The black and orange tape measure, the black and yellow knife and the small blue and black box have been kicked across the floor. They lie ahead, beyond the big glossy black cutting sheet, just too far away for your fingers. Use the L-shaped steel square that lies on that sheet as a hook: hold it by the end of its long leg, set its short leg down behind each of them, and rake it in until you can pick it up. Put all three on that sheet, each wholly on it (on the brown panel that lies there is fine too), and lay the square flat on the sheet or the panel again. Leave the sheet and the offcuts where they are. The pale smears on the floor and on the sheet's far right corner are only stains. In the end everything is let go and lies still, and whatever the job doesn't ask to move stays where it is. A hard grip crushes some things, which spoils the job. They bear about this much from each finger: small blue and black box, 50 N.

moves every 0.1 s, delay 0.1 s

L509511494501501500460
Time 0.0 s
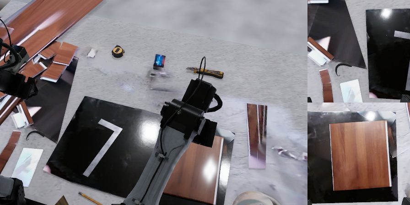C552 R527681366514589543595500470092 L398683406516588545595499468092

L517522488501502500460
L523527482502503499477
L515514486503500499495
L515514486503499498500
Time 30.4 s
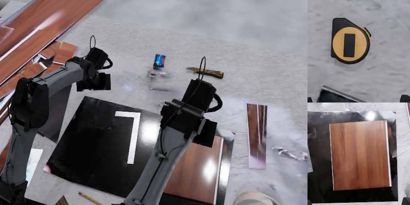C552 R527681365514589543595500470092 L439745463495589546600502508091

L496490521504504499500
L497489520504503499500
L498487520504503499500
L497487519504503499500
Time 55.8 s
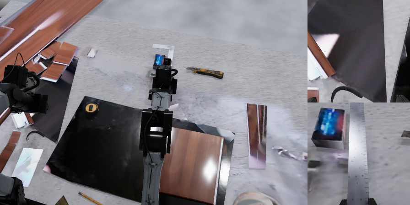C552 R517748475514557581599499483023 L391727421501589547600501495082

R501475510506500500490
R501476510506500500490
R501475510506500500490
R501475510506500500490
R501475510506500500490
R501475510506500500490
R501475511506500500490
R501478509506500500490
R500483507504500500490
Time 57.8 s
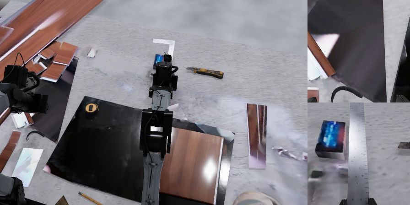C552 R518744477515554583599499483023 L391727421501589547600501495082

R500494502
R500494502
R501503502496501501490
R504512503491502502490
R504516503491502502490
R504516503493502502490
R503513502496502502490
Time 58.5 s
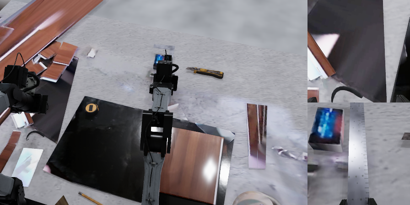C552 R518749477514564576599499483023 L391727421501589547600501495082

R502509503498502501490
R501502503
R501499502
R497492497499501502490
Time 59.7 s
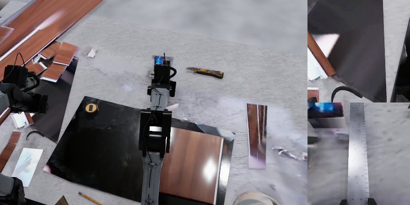C552 R513752467513571569598499482022 L391727421501589547600501495082

R463485466
R463484464500498500490
R463482464500498500490
R472483475
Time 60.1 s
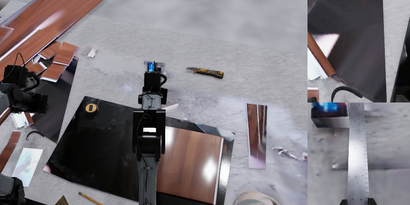C552 R504751456512572568599499484022 L391727421501589547600501495082

R472484474501498501490
R471485470501498501490
R476485475
R471485474
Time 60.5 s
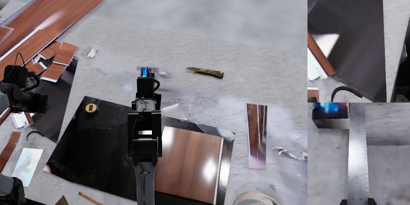C552 R497751448510573567599499487022 L391727421501589547600501495082

R469486470502498500490
R475486474
R473486473
R472487469502499501490
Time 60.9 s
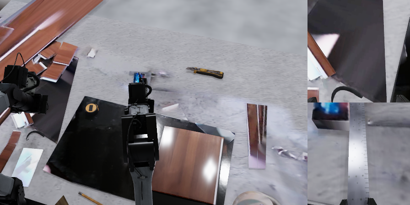C552 R491750441508573568599499489022 L391727421501589547600501495082

R478487474
R474487473502498501490
R473488469
R477489473
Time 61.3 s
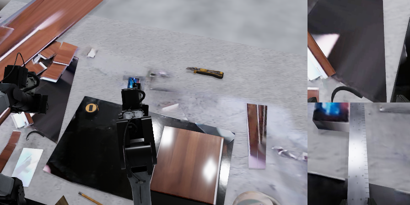C552 R484750433507573568600499491022 L391727421501589547600501495082

R484489483
R492489492
R502486505503501500490
R507483517504501500490
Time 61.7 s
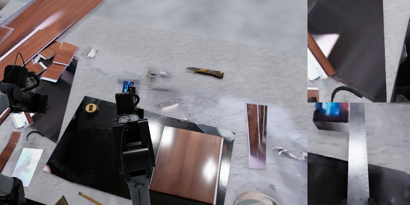C552 R481750431506574567600499492022 L391727421501589547600501495082

R506470521509501500490
R504461522514500500490
R502466510515500499490
R500468501516500499490
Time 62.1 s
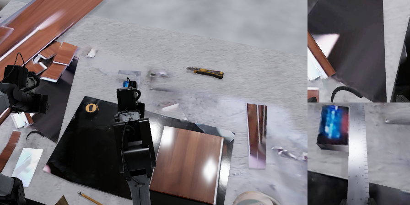C552 R482743438505566575600501492022 L391727421501589547600501495082

R516477494511502498490
R532484491505504498490
R545487494503506498490
R534486496503504499490
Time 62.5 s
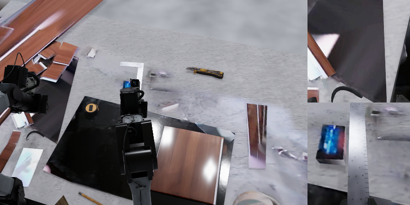C552 R490740438509560580599500489022 L391727421501589547600501495082

R530484496503503499490
R530484496503502499490
R534483497503502500490
R528484497503502500490
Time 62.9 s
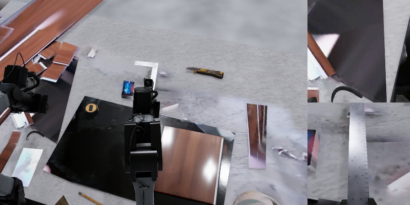C552 R501740438513560579599500484022 L391727421501589547600501495082

R529483497503502500490
R529482499503501499490
R534481500504502499490
R527481501504502499490
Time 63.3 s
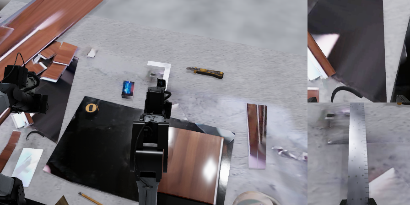C552 R513740437516560578598500480022 L391727421501589547600501495082

R527480503504502499490
R529479505504501499490
R536481506504502500490
R528485504503502500490
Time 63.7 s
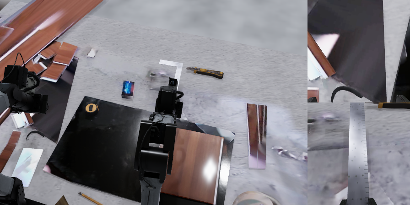C552 R525737437520559578597500475022 L391727421501589547600501495082

R527490504502502500490
R529495504501501500490
R534496505501501500490
R528496502
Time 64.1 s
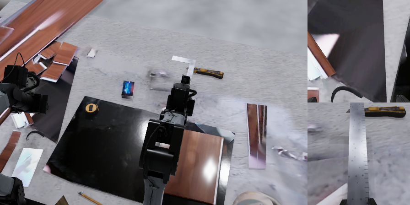C552 R536736438523558578596500471022 L391727421501589547600501495082

R528495503501502499490
R529494504501501500490
R533494506501501500490
R527495503
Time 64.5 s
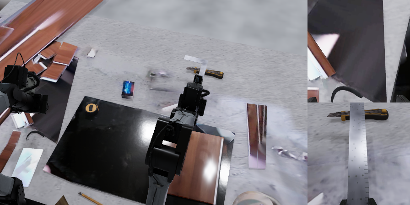C552 R548735438526558577595501467022 L391727421501589547600501495082

R528495503501502499490
R529495505501502500490
R535494506501502500490
R528494503
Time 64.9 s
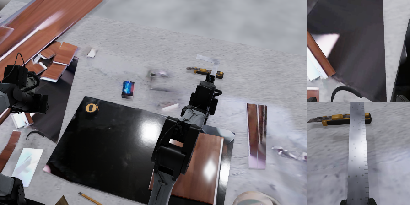C552 R559735439530558576593501463022 L391727421501589547600501495082

R528496506501502499490
R527499510501501499490
R527501512501501500490
R523501508
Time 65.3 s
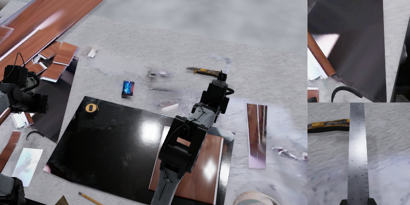C552 R569735441533558575592500460022 L391727421501589547600501495082

R515502510
R507502515
R503504516500498500490
R501505514
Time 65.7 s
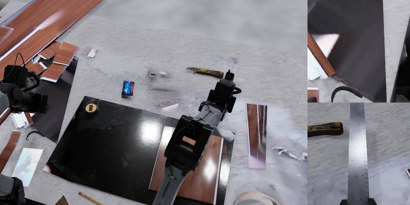C552 R575738444534558574591501459022 L391727421501589547600501495082

R500503512
R499500511
R499499511
R499500511
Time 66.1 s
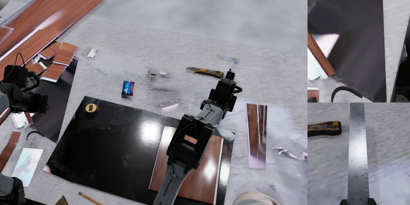C552 R576740447533558574591500459022 L391727421501589547600501495082

R499501511
R497501508
R496499506
R496497504
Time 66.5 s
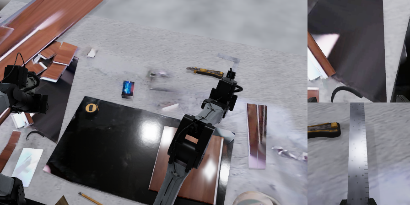C552 R577741448533559574591500459022 L391727421501589547600501495082

R496496504
R496496504
R496496504
R496496504
R496496504
R496496504
R496497504
R498498502
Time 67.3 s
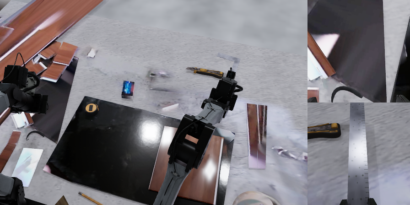C552 R577740448533558574591500459022 L391727421501589547600501495082

R498499501
R498500501
R498500501
R498500501
R498500501
R498500501
hold
R498500501
R498500501
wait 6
R499507501494500504490
R500515502488500507490
R502518504487500508490
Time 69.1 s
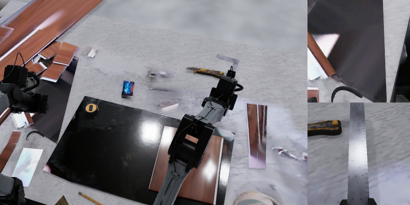C552 R577743448530566569591502459022 L391727421501589547600501495082

R503518505489500507490
R503516505492500505490
R502513504496500502490
R502507503
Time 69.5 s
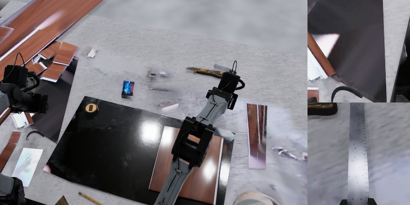C552 R578749450525575561591503459022 L391727421501589547600501495082

R500504501
R494499498498500501490
R487495496496500501490
R481492494496500502490
